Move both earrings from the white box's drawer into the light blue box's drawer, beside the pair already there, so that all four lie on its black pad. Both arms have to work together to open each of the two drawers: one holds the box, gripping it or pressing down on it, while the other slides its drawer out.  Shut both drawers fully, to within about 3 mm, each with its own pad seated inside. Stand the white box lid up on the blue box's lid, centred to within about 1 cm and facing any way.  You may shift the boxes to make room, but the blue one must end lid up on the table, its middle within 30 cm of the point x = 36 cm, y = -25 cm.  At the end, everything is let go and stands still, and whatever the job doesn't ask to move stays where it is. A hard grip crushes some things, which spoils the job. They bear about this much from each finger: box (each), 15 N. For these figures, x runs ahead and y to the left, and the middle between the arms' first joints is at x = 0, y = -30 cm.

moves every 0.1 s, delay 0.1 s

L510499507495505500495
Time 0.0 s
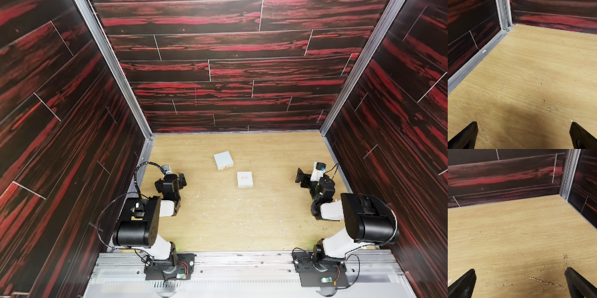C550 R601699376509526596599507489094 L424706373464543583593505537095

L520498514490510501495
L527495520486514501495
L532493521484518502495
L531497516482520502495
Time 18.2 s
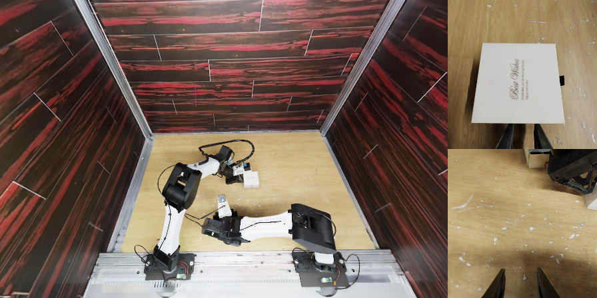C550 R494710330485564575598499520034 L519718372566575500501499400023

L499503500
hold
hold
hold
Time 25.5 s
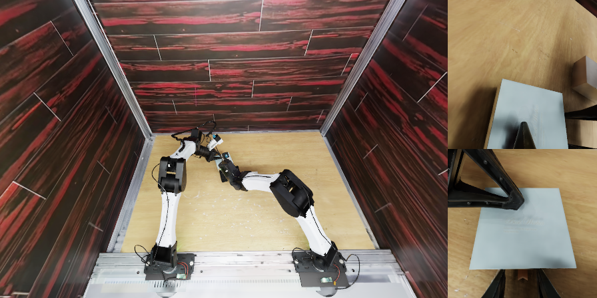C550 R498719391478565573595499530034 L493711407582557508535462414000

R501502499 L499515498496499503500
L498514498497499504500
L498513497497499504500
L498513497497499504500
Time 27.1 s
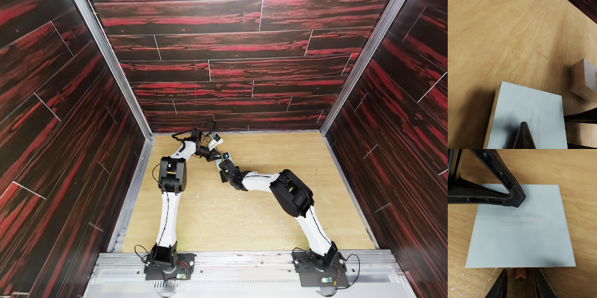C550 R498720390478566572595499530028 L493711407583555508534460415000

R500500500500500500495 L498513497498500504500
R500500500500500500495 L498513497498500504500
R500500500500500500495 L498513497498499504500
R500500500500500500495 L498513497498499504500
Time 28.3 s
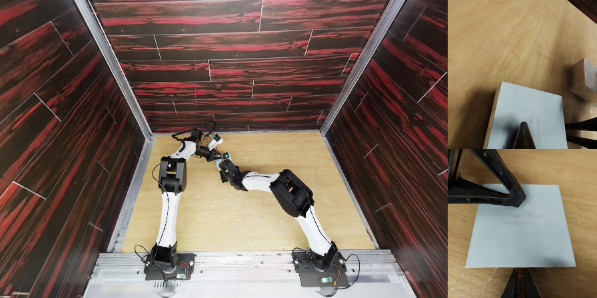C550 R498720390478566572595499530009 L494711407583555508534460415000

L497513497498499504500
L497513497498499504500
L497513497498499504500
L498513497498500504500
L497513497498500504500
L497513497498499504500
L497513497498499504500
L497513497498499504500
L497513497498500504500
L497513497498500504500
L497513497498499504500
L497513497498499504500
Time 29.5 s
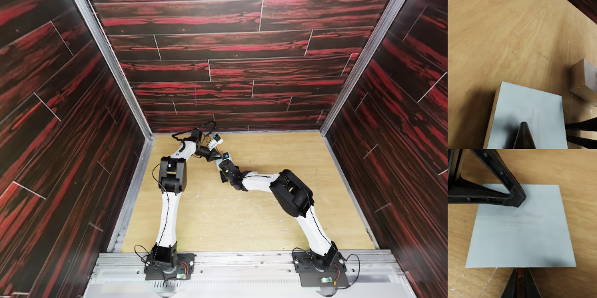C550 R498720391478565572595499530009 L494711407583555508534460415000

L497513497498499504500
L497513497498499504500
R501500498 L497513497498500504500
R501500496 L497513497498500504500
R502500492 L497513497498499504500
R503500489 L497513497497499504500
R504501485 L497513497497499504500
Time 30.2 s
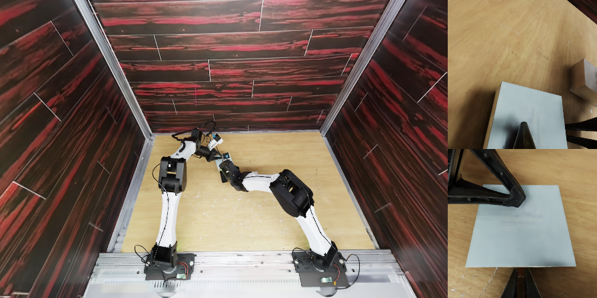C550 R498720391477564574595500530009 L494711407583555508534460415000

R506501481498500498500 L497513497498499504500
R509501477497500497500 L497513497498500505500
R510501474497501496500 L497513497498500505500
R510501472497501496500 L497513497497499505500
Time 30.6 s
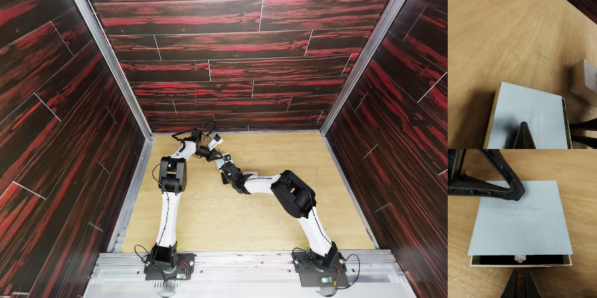C550 R500720387475563574595501531009 L494711407583555508534460415000

R510500473498501496500 L497513497498499505500
R509500478498501496500 L497513497498499505500
R508500481498502496500 L496513497498499505500
R507499482498502497500 L496513497498499505500
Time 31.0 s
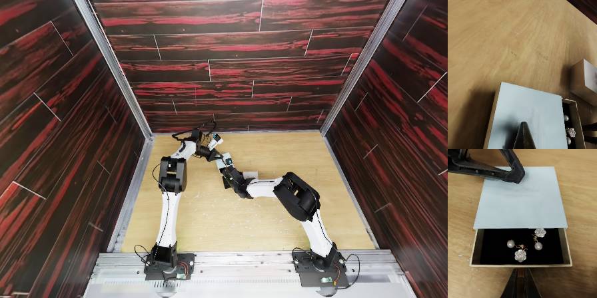C550 R501720382475563573595501531009 L494711407583555508534460415000

R507499481498502497500 L497513497498499505500
R507499482498501496500 L496513497498499505500
R506499483498501496500 L496513497498499505500
R506499483498501496500 L496513497498499505500
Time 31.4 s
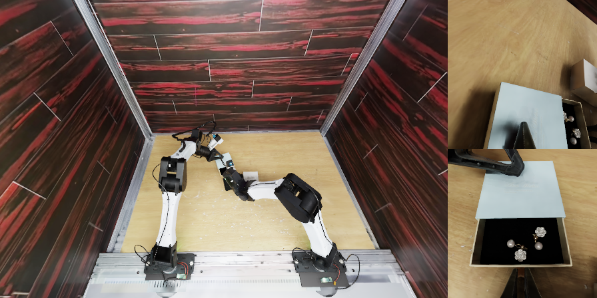C550 R502720379476563573595501531009 L494711407583555508534460415000

R507499483498501496500 L496513497498499505500
R506499485498501497500 L496513497498499505500
R505498487498501497500 L496513497498499505500
R504498489498501497500 L496513497498499505500
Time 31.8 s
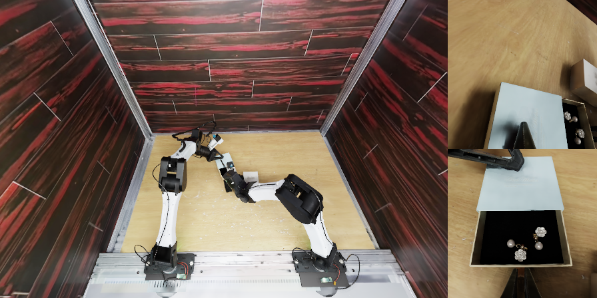C550 R503720377476564573595501531009 L494711407583555508534460415000

R503498491498501497500 L496513497498499505500
R503498491498501497500 L496513497498499505500
R503498491498501497500 L496513497498499505500
R503498492499501497500 L496513497498499505500
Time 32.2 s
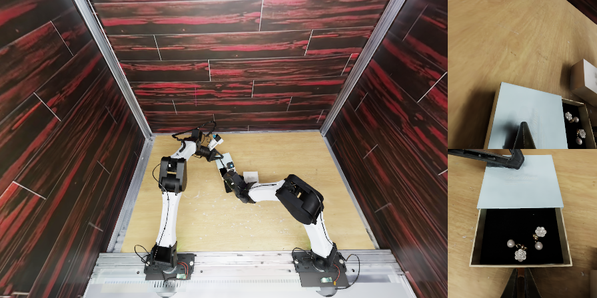C550 R503720376476564573595501530009 L494711407583555508534460415000

R503498495 L496513497498499505500
R502498499 L496513497498499505500
R501498501 L496513497498499505500
R501498502 L496513497498499505500
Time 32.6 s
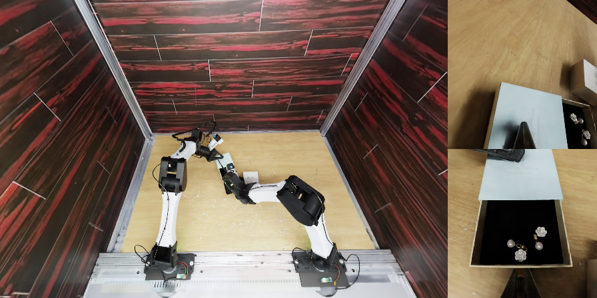C550 R504720374478566572595499530009 L494711407583555508534460415000

R501498502 L496513497498499505500
R501498502 L496513497498499505500
R501498502 L496513497498499505500
R501498502 L496513497498499505500
R501498502 L496513497498499505500
R501498502 L496513497498499505500
R501498502 L496513497498499505500
R500498502501500500524 L498507498499500502500
R500498501500500500524 L500500500500500500500
R499498501500499500514 L500494500
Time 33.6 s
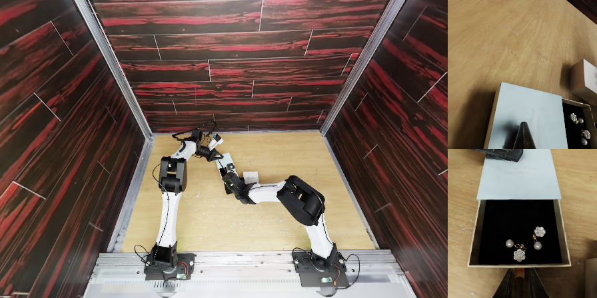C550 R504721375479566572596498529033 L494711407583555508534460415000

R497498501 L500488500
R497490498 L502480497
R497483496 L505473494
R501474493 L513470485
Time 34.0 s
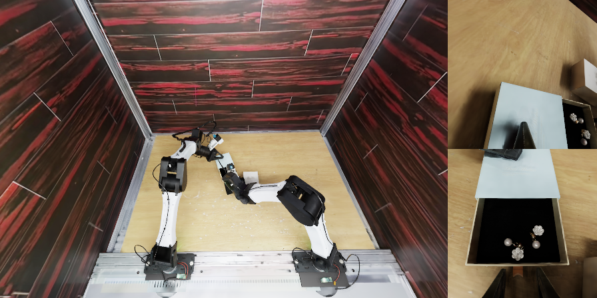C550 R505719374479566572596498530033 L494711407583556507535460415000

R504471491500501502500 L522466476501501499500
R512476484499504501500 L531464467501502498500
R519484478498506499500 L535461467503503496500
R522493477497507499500 L530460476505502495500
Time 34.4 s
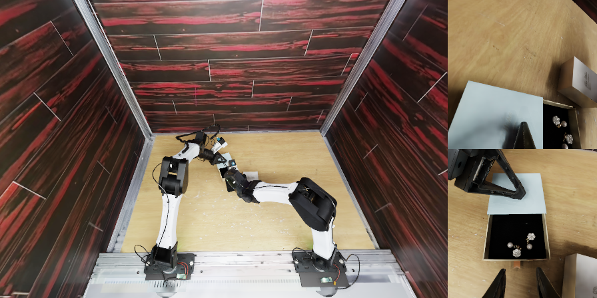C550 R507708371479564574596499528033 L502711396581558502534455417000

R527498476497511499500 L528458480507502494500
R532499475498514500500 L529456481508501492500
R532499475498514500500 L528449485511501491500
R534501475499514501500 L531443487513501489500
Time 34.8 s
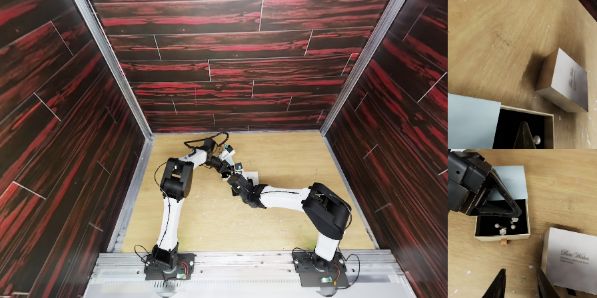C550 R514706364486565575598498521033 L509715386580560497534451420000

R532502478500514501500 L532442491514502488500
R531505480500513501500 L529446492513502488500
R525505484500511501500 L524448496512501489500
R519508490500509501500 L520453500512501490500
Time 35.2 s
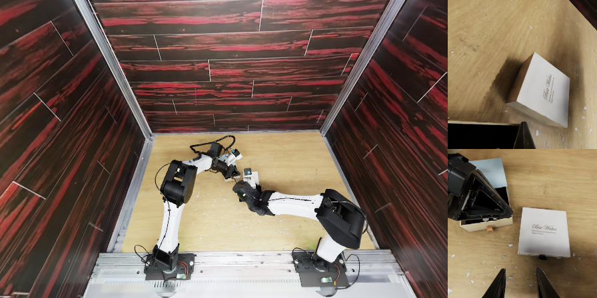C550 R525705356495565576600498509033 L518713378581558497531451418000

R515510495500507501500 L517455503512501490500
R511512497499505500500 L515457504511501490500
R509511498500504501500 L514459503511501491500
R506508500500503502500 L513460503510501491500
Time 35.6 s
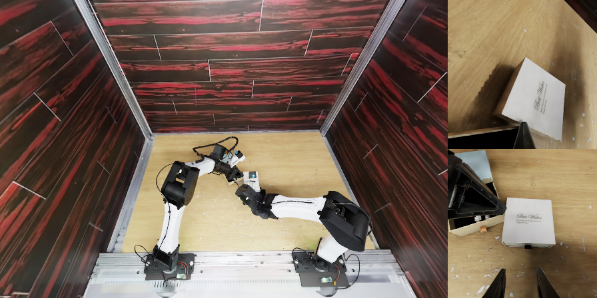C550 R529708354498566576600497505033 L521713377582557498531453418000

R505507500501503502500 L513462502509501492500
R504506501501503503500 L513463501509502492500
R504505501501503503500 L513465500508502493500
R502504501501503503500 L510465500508502493500
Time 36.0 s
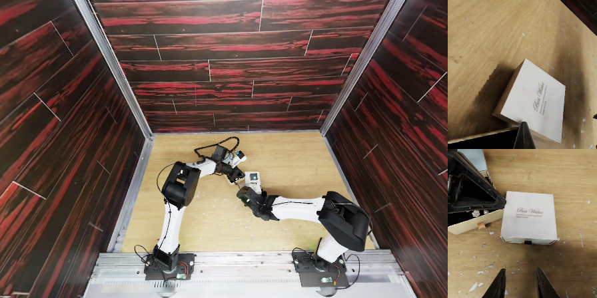C550 R531710353499566575600496505033 L524713377583556500531454417000

R501502502501503503500 L508465501508502493500
R500500503502503503500 L505465501507502493500
R500501503501503502500 L505465501507502494500
R501501503501502502500 L505465501507502494500
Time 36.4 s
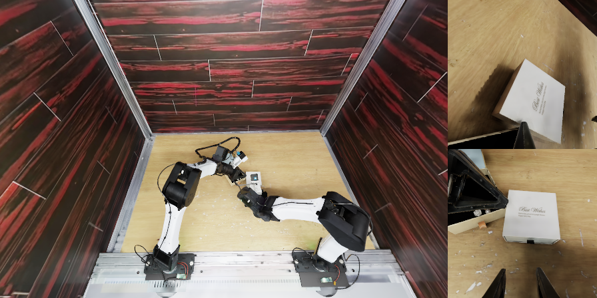C550 R531710353499565576600497504033 L524713376583555500531454417000

R500501502 L505465501507502494500
R501502502 L505465502507502494500
R501502501 L504467504507502494500
R501502500 L502474505505501495500
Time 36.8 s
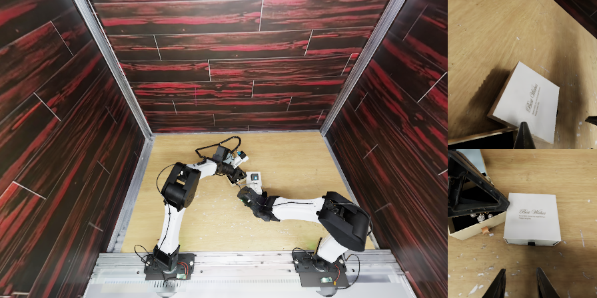C550 R531710354498565576600499503033 L525708376584554501530456415000

R501503500 L501483504503501496500
R501503500 L501493503502501497500
R501502500 L501496502
R500502499 L501497502
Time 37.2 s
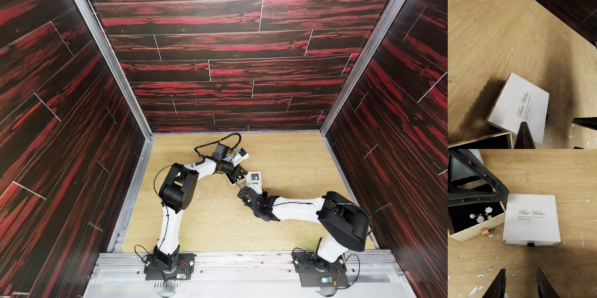C550 R531710354499565576600499502033 L526705376586552501527457414000

R500502499 L501498502
R500502499 L500499502
R500502499 L500500502
R500502499
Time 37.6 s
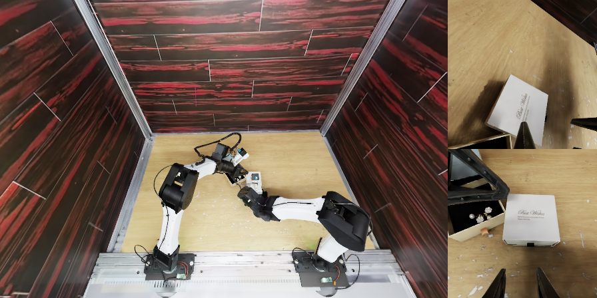C550 R531710354499565576600499502033 L526704376586551501526457414000

R500502499
R500502499
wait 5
R502508501 L507507501
R504515502500501500500 L514513501499501500500
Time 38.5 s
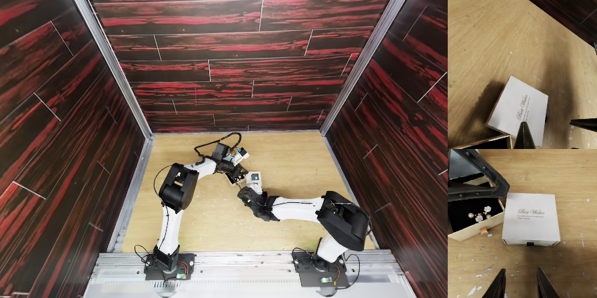C550 R531711354499565576600499502033 L526704376586550502526458413000

R503514502 L514513501
R504510508501502501500 L515522499
R503504514502503503500 L514527496496501502500
R503502515502502503500 L512527496496501503500
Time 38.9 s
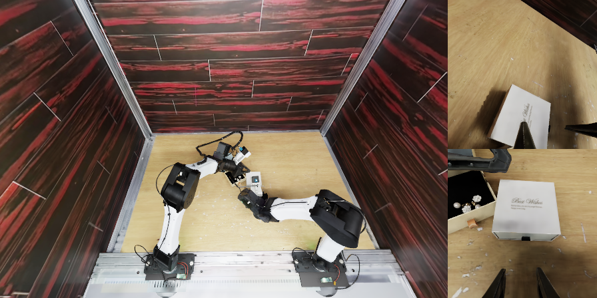C550 R533716354502566575600496501033 L529704378587549502525459412000

R501502514502501502500 L510525497497501503500
R499501513 L507523498498501502500
R497500512501500502500 L506523498498500502500
R497499510 L505522498498500502500
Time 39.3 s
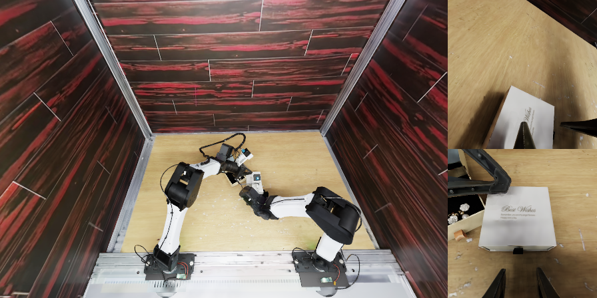C550 R535718358504565576600496498033 L532708378587549500524459412000

R495498511 L505523497497500503500
R492496512501499503500 L504523496497500503500
R491495514501498503500 L503524496497500503500
R490494512501498504500 L503523496497500503500
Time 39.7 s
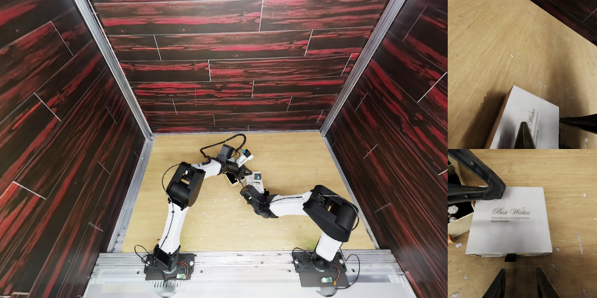C550 R536719360506565575600495496033 L532710378587549500523459412000

R490493509501498504500 L502521496497500502500
R490494507501498504500 L502519496497500502500
R490494506501498504500 L502517496497500502500
R490494506501498504500 L502517495497500503500
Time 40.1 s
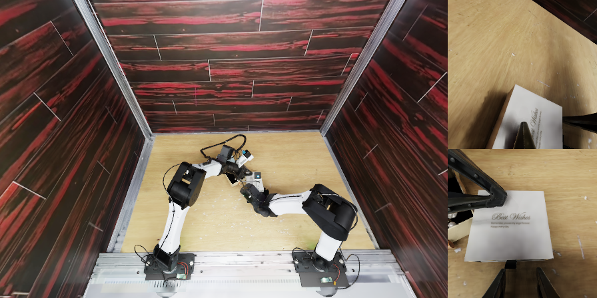C550 R536719360506565576600495496033 L533710378587549500523459412000

R490494506501498504500 L502518495497500503500
R492495505501498503500 L501516495497500503500
R495497504 L500514496497499503500
R498499502 L499514495497499503500
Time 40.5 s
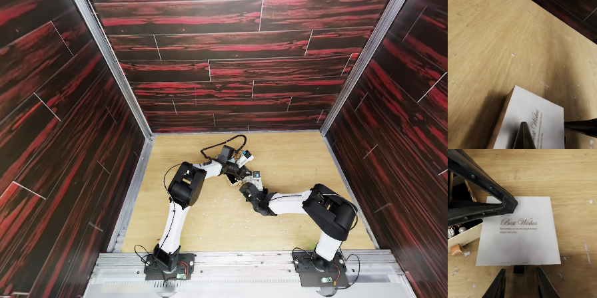C550 R534717362503565576600498498033 L533711378588548500522459411000

L499514496497499503500
L498514495497499503500
L497513495496499503500
L497513495496499504500
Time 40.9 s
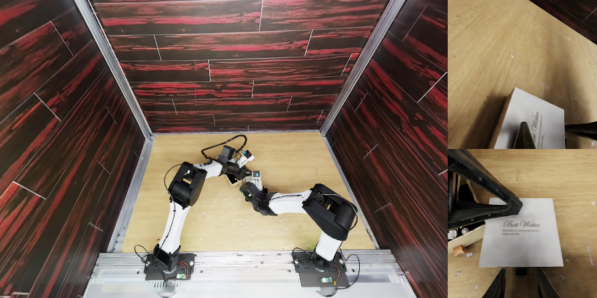C550 R534717362502565576600499498033 L534711378588548500522460411000

L497512495496499503500
L497512495496499503500
L497512495496499503500
L497512495497500503500
L497512495497500503500
L497512495497500503500
L497512495497499503500
L497512495497500503500
R500500500500500500495 L497512495497500503500
R500500500500500500495 L497512495497500503500
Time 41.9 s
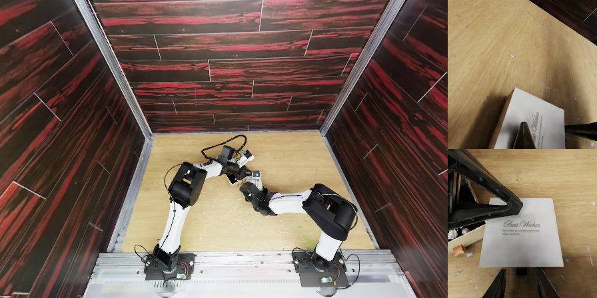C550 R534717362502565576600499498032 L534711378588548500522459411000

R500500500500500500495 L497512495497500503500
R500500500500500500495 L497512495497500503500
R500500500500500500495 L497512495497500503500
R500500500500500500495 L497512495497499503500
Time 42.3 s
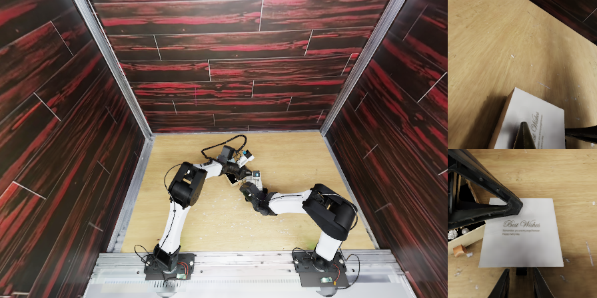C550 R534717362502565576600499498024 L534711378588548500522459411000

R500500500500500500495 L497512495497500503500
R500500500500500500495 L497512495497500503500
R500500500500500500495 L497512495497499503500
R500500500500500500495 L497512495496500503500
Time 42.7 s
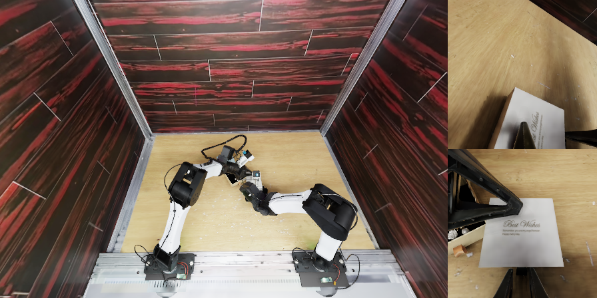C550 R534717362502565576600499498017 L534711378588548500522459411000

R500500500500500500495 L497512495497500503500
R500500500500500500495 L497512495497500503500
R500500500500500500495 L497512495496500503500
L497512495497499503500
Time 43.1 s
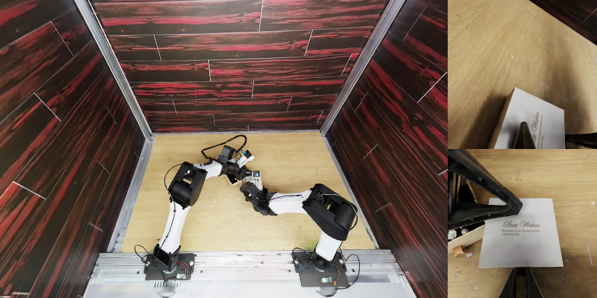C550 R534717362502565576600498498010 L534711378588548500522459411000

L497512495497499503500
L497512495496500503500
L497512495497500503500
L497512495497500503500
L497512495496499503500
L497512495496499503500
L497512495496500503500
L497512495497500504500
L497512495497500504500
L497512495497500503500
L497512495497500503500
L497512495497500503500
L497512495497500504500
L497512495497500504500
L497512495496499503500
L497512495497500503500
R500500497 L497512495497500503500
R500500495 L497512495497500504500
R500500491 L497512495496500504500
R501501488 L497512495497499503500
R501501483 L497512495497500503500
R502501478 L497512495497499503500
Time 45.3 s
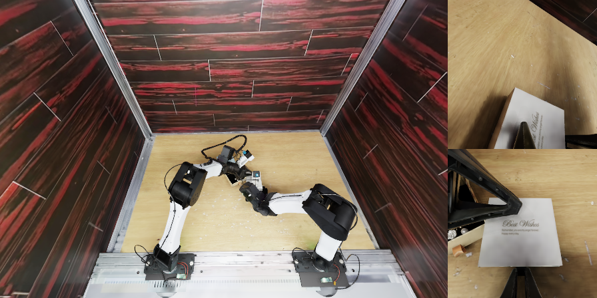C550 R534717361503564577600498498010 L534711378588548500522459411000

R502501473 L497512495497499504500
R502501470 L496512495497499504500
R502500475 L496512495497499504500
R503500478 L496512495496499504500
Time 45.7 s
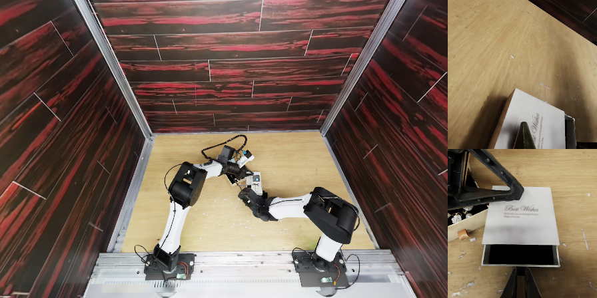C550 R533718356503563577600497498010 L534711378588548500522459411000

R503500480 L496512495496499504500
R504500480 L496512495496499503500
R504500482 L496512495497499503500
R504500483 L496512495497499503500
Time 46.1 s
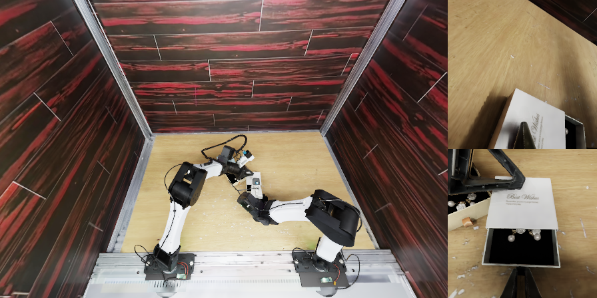C550 R533718352503564577600497498010 L534711378588547500522460411000

R505499483 L496512495496499504500
R505499482 L496512495496499504500
R505499485 L496512495496499504500
R505499489 L496512495496499504500
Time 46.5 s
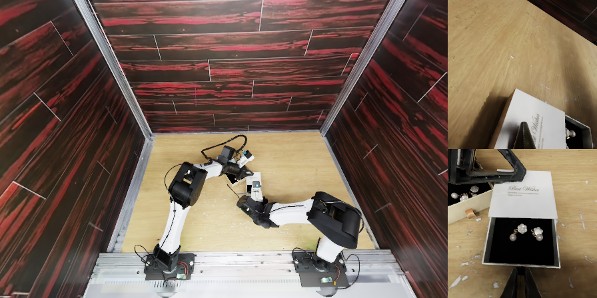C550 R533718349503564577600498499010 L534711378588547500522460411000

R506499492 L496512495496499504500
R506499493 L496512495496499504500
R506499493 L496512495496499504500
R506499493 L496512495496499504500
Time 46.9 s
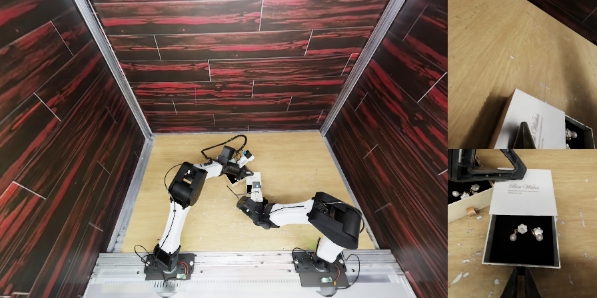C550 R533718348502564577600498499010 L534711378588547500522460411000

R506499494 L496512495496499504500
R505499497 L496512495496499504500
R504500499 L496512495496499504500
R504501500 L496512495496499504500
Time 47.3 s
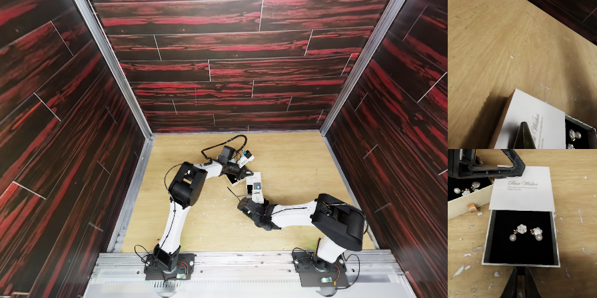C550 R533717347501565576600499499010 L534711378588547500522460411000

R504501500 L496512495496499504500
R504501500 L496512495496499504500
R504501500 L496512495496499504500
R503501500 L496512495496499504500
R503501500 L496512495496499504500
R503501500 L495512495496499504500
R503501500 L495512495496499504500
R502501499 L496512495496499504500
R502501499 L495512495496499504500
L495512496496499504500
L495512496496499504500
L496512496496499504500
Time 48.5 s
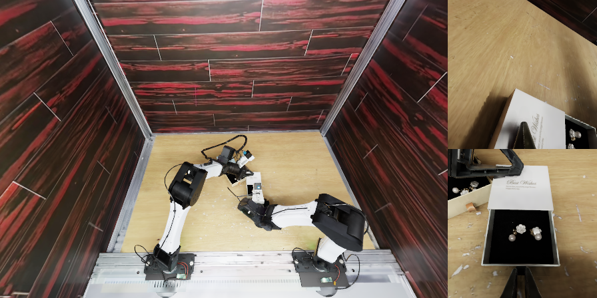C550 R534717346502565576600499498010 L534711378588547500522460411000

L496512496496499504500
L496511496496499504500
L496511496496499504500
R500500501500500500516 L498506498498500502500
R500500501500500500516 L500500500500500500500
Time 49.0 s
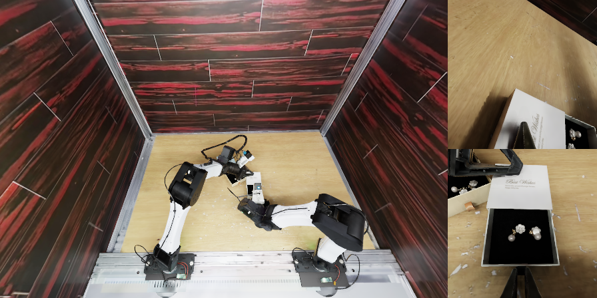C550 R534718346503565576600498498016 L534711378588547500522460411000

R498499501500500501510 L500497500
R494497502 L500495499
R494497502 L500491499
R494497502 L500487499
R494491499 L500482499
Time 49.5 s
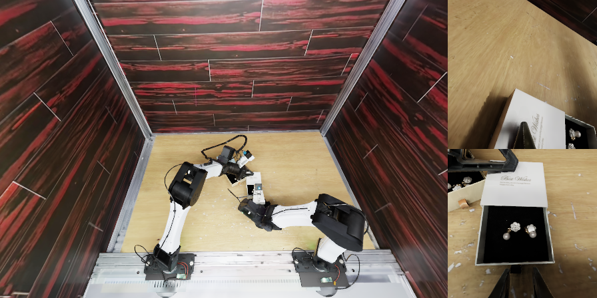C550 R535718346504565576600496498025 L534711378588547500522460411000

R494485497 L500478499
R495476495500499501500 L499473499
R495470493500498500500 L499467500
R497473494495494495500 L493464502
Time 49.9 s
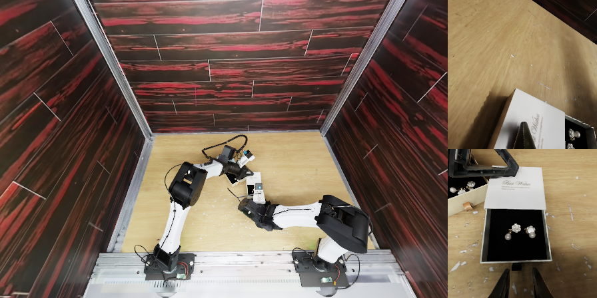C550 R534713345503565576600498498025 L534711378587550500523459412000

R500481496491490489500 L488461504502501498500
R502489498487486484500 L481460508503500497500
R503494497484482481500 L477458510504500496500
R504497498483480481500 L470457516506498495500
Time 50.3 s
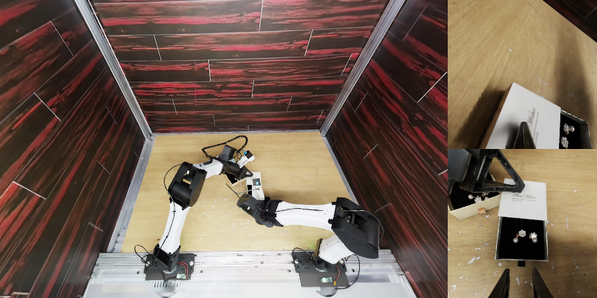C550 R534707345503570572599488507025 L532711377585553497525455414000

R503497498483478482500 L466456520507496495500
R501498499483477484500 L464455522508495495500
R500498500482476485500 L464454522509494495500
R499499500482476486500 L466453522510494494500
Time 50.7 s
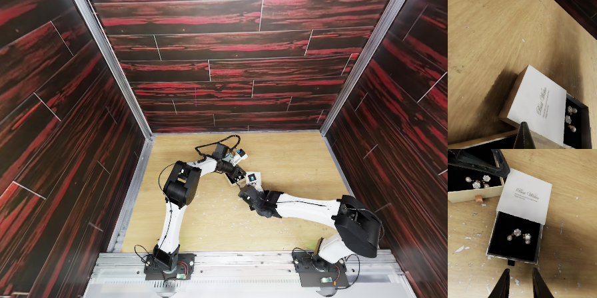C550 R535705347504579562593475526025 L521713380583556500532452418000

R499502500482475486500 L468449522512494493500
R500506498482474486500 L470445524513494492500
R500510497481474486500 L470444525514494493500
R500509497481473487500 L469445526514494493500
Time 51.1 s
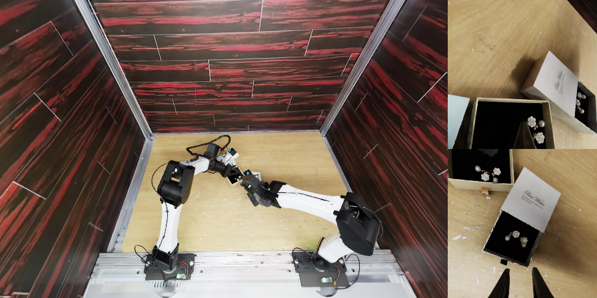C550 R536704349503586551583469547025 L511713383582558506540451422000

R499508498481473488500 L469447525514493493500
R499507499481473489500 L469449524514493493500
R499508498481472490500 L468449524514493493500
R499509497481472491500 L469447526515493493500
